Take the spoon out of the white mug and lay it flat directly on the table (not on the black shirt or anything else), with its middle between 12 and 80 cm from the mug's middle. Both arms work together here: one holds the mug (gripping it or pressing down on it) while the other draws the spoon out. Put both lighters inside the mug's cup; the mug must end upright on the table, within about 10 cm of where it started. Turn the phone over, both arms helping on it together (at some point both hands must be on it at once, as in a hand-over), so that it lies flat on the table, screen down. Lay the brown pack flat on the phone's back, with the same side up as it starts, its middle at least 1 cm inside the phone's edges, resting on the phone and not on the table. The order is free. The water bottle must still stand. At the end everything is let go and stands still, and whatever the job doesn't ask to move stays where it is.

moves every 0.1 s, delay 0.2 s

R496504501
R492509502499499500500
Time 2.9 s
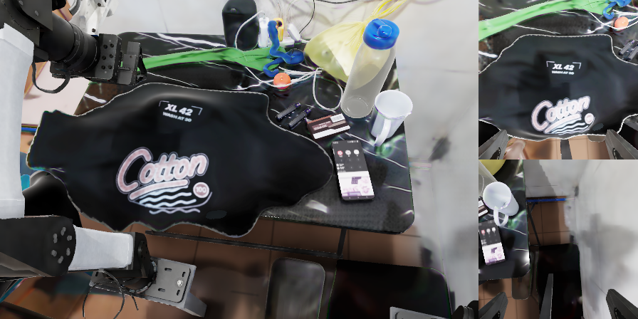C560 R607607319511590543597499477095 L440606358512586549597499477095

R484519505498498500500
R477523508498497500500
R482516507
R483515509501500499500
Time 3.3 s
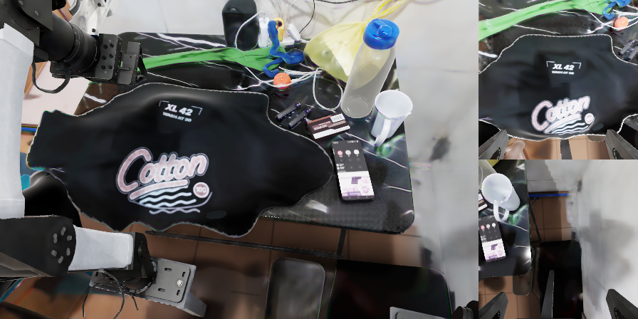C560 R602614320508592538598500481095 L440606358512586549597499477095

R482518510501500498500
R477523511500499499500
R475526511500499499500
R477525513500500499500
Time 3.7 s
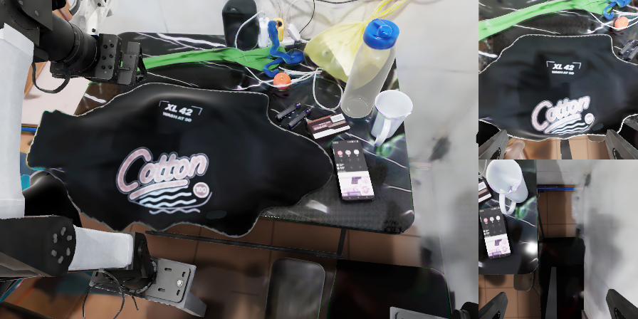C560 R594623322505594534599500485095 L440606358512586549597499477095

R477525513500500499500
R477525514500500499500
R476529515499500499500
R476531515499500499500
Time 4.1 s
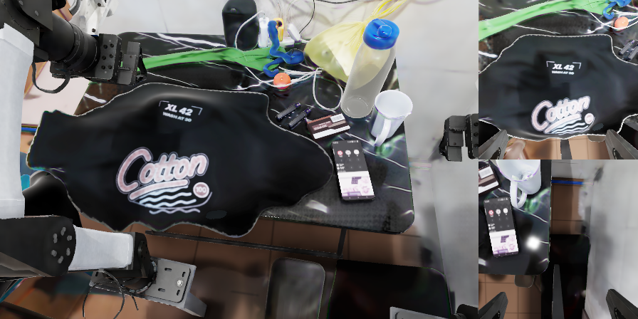C560 R585632324504595532599500488095 L440606358512586549597499477095

R476531515499500500500
R476531515499500500500
R476530515499500500500
R474531515498499500500
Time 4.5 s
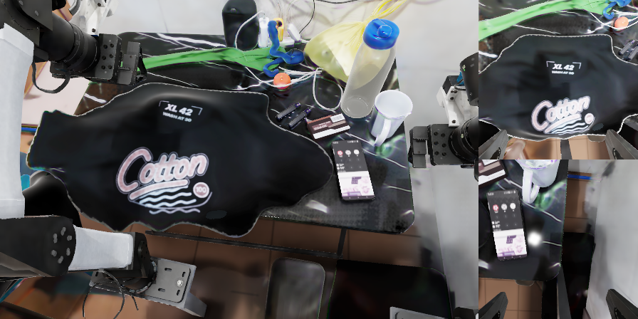C560 R577642327503596528600499492095 L440606358512586549597499477095

R474532515498499500500
R474531514498499500500
R474532513498499500500
R474531513498499499500
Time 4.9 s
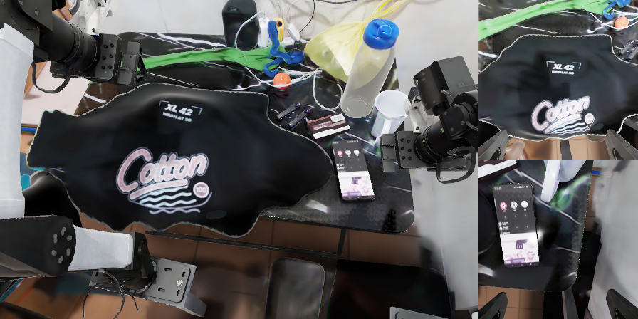C560 R568653331501597523600500495095 L440606358512586549597499477095

R476530512498499499500
R483522509
R487518508500500500500
R488515507500500500500
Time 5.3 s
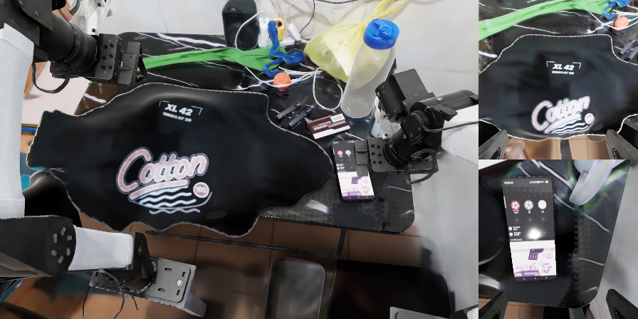C560 R560663334501598520600500498095 L440606358512586549597499477095

R488516506499499499500
R488516504
R490513503498499499500
R493509504
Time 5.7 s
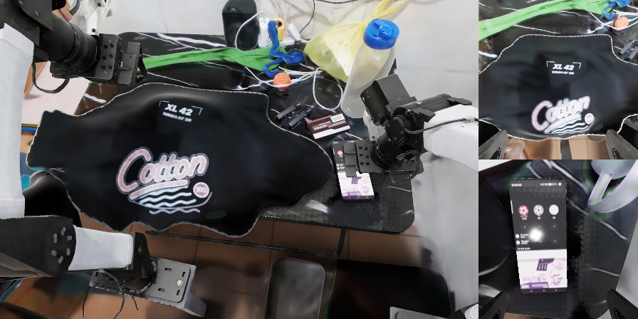C560 R556667336500598519600500499095 L440606358512586549597499477095

R494507504
R493506504
R492506505500499500500
R492507505
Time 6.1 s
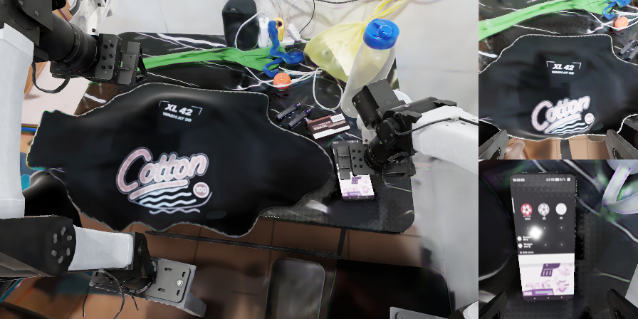C560 R554670336500598518600500499095 L440606358512586549597499477095

R494505504
R495502504
R496500503
R497500503
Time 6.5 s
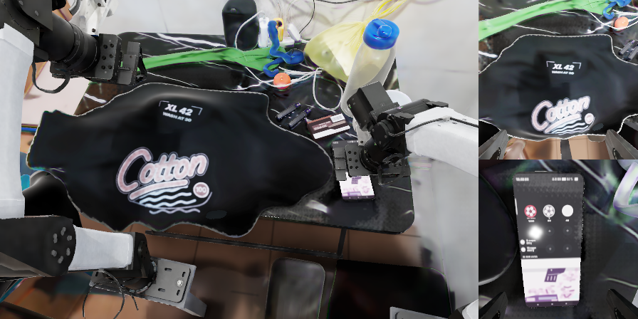C560 R553671336500598518600500500095 L440606358512586549597499477095

R497500502
R497500502
R497499502
R498499502
hold
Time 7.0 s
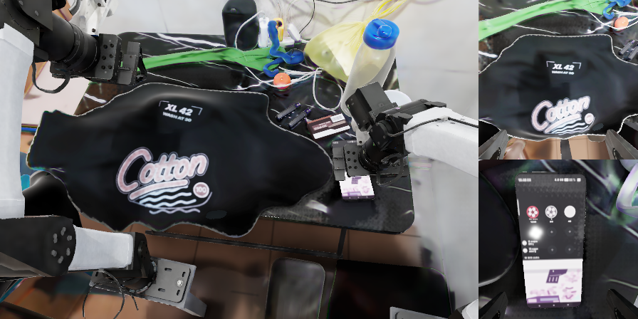C560 R553672337500598518600500500095 L440606358512586549597499477095

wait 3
R500506499
R500512498
R499522498499500499500
R500530496
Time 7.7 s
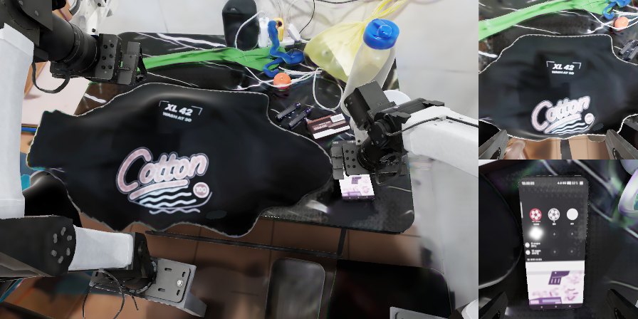C560 R552672337500598518600500500095 L440606358512586549597499477095

R501530494
R502525495
R501516499
R501512500
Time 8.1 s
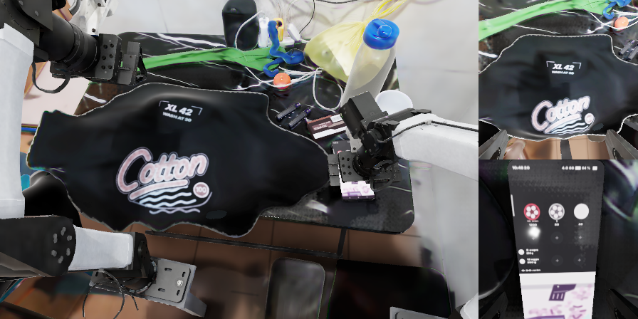C560 R552680336501599516600499500095 L440606358512586549597499477095

R502509498
R503507496
R503506496
R503506495
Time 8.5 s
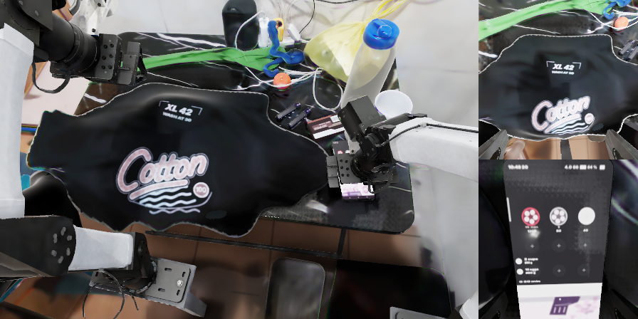C560 R551681337500598518600500500095 L440606358512586549597499477095

R503506495
R503505496
R502503497499500499467
R502503497499500499467
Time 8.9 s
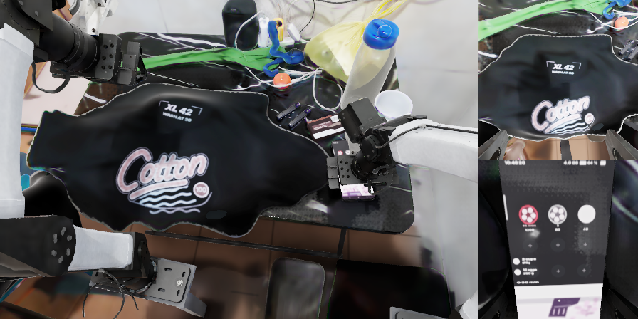C560 R551682337500598518600500500095 L440606358512586549597499477095

R503503496499500499483
R503503496498500499490
R503503496498500499490
R503503496498500499490
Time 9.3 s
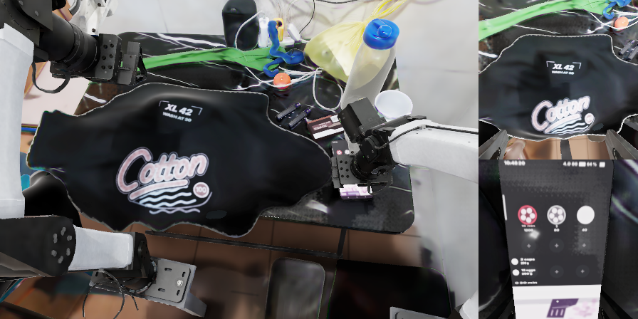C560 R551682337500598518600500500073 L440606358512586549597499477095

R503503496
R503503496
R503500496 L505502499499500498500
R503497496 L510504498499500496500
R503490496 L523509496497501490500
R503483496 L535511495496502485500
R503475497 L545511494496502481500
R502469498500500501490 L549510493496501478500
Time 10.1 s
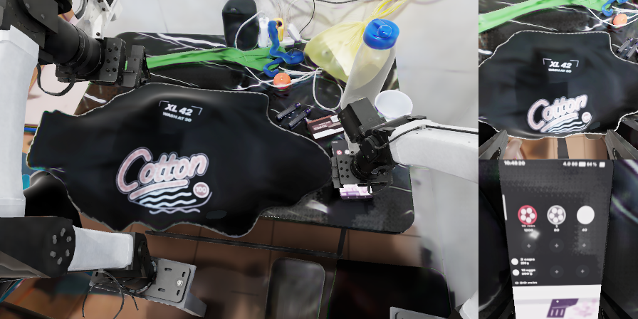C560 R551682337500598518600500500073 L444610357517588545597493476095

R500465500 L544508494497500479500
R498463503504501507490 L544506495497500479500
R496460508506501511490 L546506496497500478500
R494462510506501512490 L544505496497500479500
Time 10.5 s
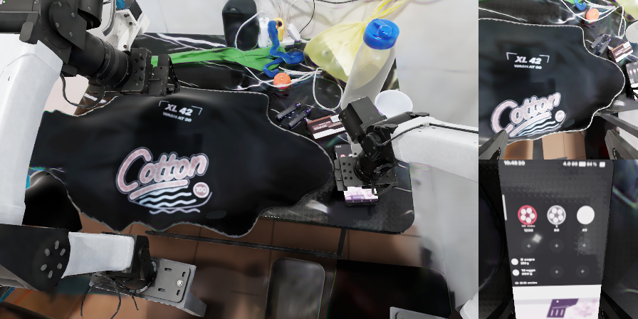C560 R553679333502599512600498500073 L457615355533586539594475476095

R494464509507502516490 L545506496497500479500
R493466508507502518490 L547504497497500478500
R492468507507502519490 L545503497497501479500
R492470506507502521490 L545502497497501478500
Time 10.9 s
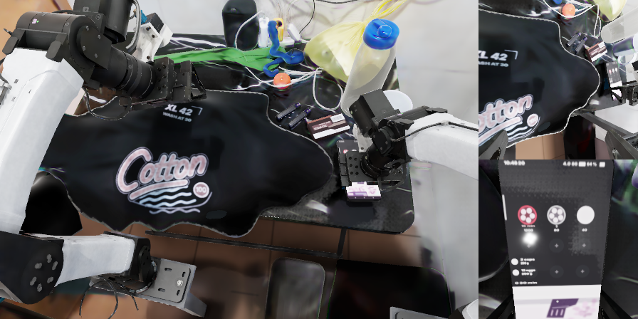C560 R553673334493599514600508496073 L470621352548581534588458477095

R490472506508501523490 L546502497497500477500
R489472506508501522490 L544501497497501478500
R488470508510501523490 L546500497497501478500
R487467510511501524490 L548499499498501477500
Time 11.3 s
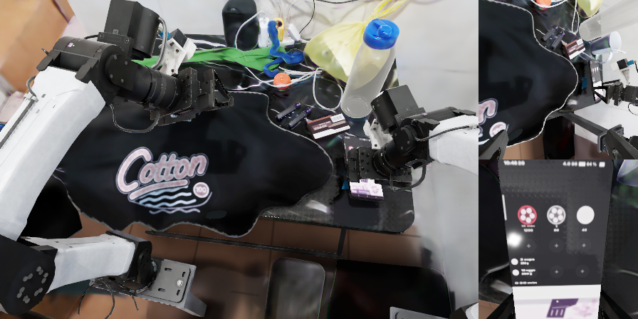C560 R554671332479596516597523491073 L482626350562573528579442480095

R488468510511501523490 L545498498498501478500
R488466510511501523490 L545497498498501477500
R487465510511501524490 L547495499498500476500
R487466510511501523490 L545495498499501477500
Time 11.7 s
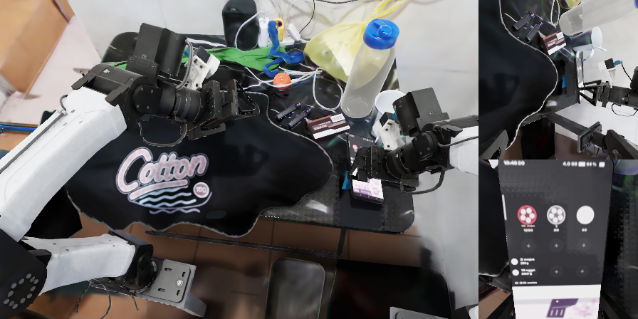C560 R554668331464591520591539488073 L494632348574563524567428484095

R488465510511501524490 L546494499498501476500
R488464510512501525490 L548493501498501475500
R488463510512501524490 L545494501498501477500
R488462510513501525490 L546495499498502477500
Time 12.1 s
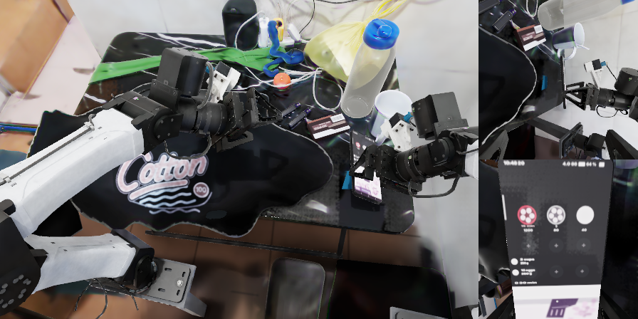C560 R554665331450583523583554484073 L507636345584550521553416487095

R487460510513500525490 L547492500499501475500
R489460510513500524490 L544491499499502476500
R489459510514500524490 L545491499499501475500
R489458510514500525490 L546488499499501474500
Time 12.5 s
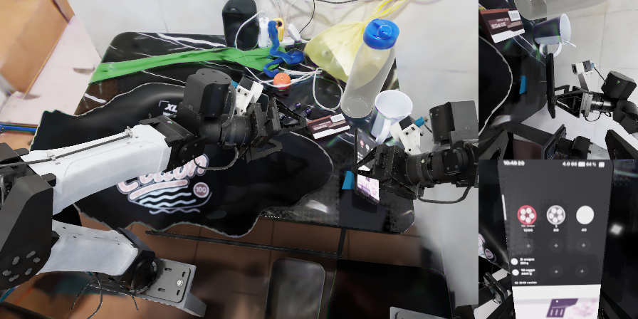C560 R554663330438573528571568481073 L520643343591537517538408493095

R490459509514500524490 L543487499500501475500
R491457509515500525490 L539486499500500476500
R491456509515499524490 L534482501501499477500
R492455508516499523490 L530482500502499479500
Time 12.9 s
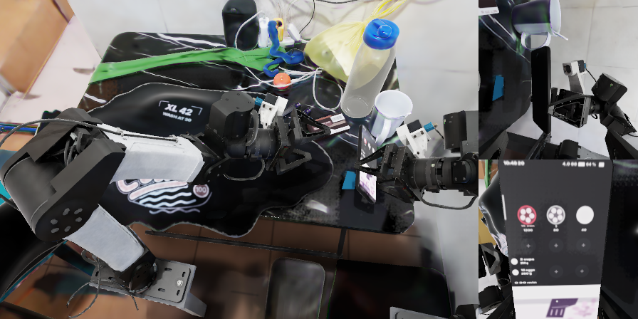C560 R553660330428560534556580478073 L533647342597522513522402499095

R492452508517499525490 L524482500502499481500
R493451507517500527490 L521481501502499483500
R494453507517498522490 L515478503503499486500
R494452508517498521490 L511478503504499489500
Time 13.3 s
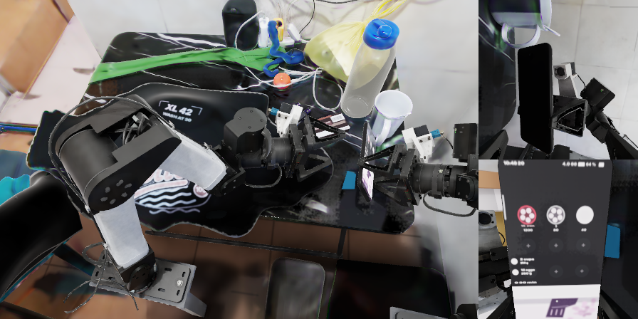C560 R553658329420545540538590477073 L540649340599510513509400502095

R495450508519498520490 L507479503504499492500
R496454505518498520490 L507483502503500494500
R497455504517498520490 L506487502503500495500
R498455505517498519490 L506488502503500495500
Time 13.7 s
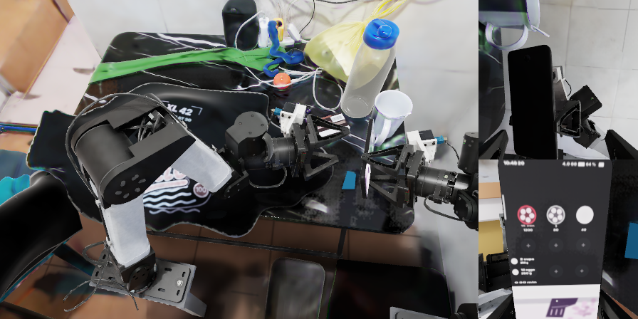C560 R552654330416528546520596479073 L541646341599504514504400501095

R499457504518497514490 L505491501502500496500
R499457503519497511490 L503496500
R499458502519497508490
R499465500518497505490
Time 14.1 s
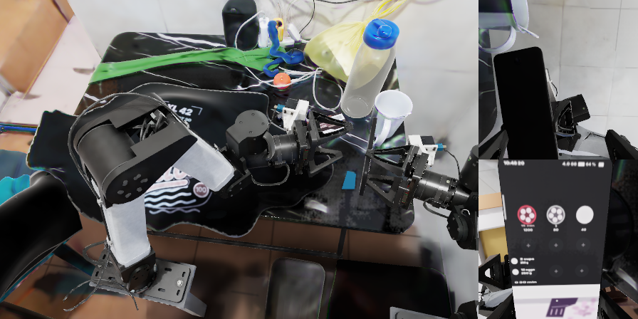C560 R552650331414513550503598480073 L543643341599500513500400499095

R499470499516497502490
R500474499515496500490
R500477499514496499490
R500480499513497499490
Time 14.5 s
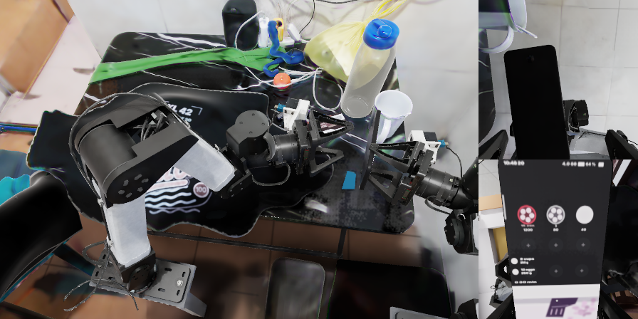C560 R552647331414507551498599484073 L543643341599499514499400499095

R500481499512497499490
R500483500511498499490
R500487501509498499490
R500490502506499499490
